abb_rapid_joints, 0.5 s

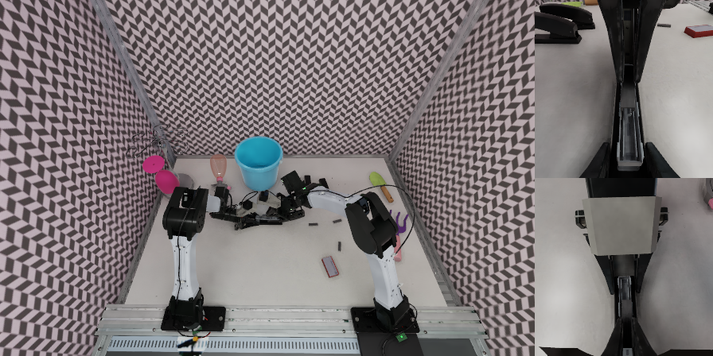R joints 35 125 88 -23 -34 -43, 365 64 63, 2 70 -72, 100 -4 -1, 9. L joints -5 128 66 -16 67 76, 365 115 12, -1 -92 -38, -100 0 2, 31. Camera -120 53 885, 64 2 -77, 1 -100 -2
T_ROB_R: MoveAbsJ [34.9,124.5,88.2,-23.1,-33.8,-42.9], vmax, fine, tool0;
T_ROB_R: g_MoveTo 9.0;
T_ROB_L: MoveAbsJ [-5.0,127.7,66.4,-16.2,66.9,76.0], vmax, fine, tool0;
T_ROB_L: g_MoveTo 31.4;

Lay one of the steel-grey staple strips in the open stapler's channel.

T_ROB_R: MoveAbsJ [35.0,124.6,88.2,-21.9,-35.9,-43.4], vmax, fine, tool0;
T_ROB_R: g_MoveTo 4.0;
T_ROB_L: g_MoveTo 19.0;
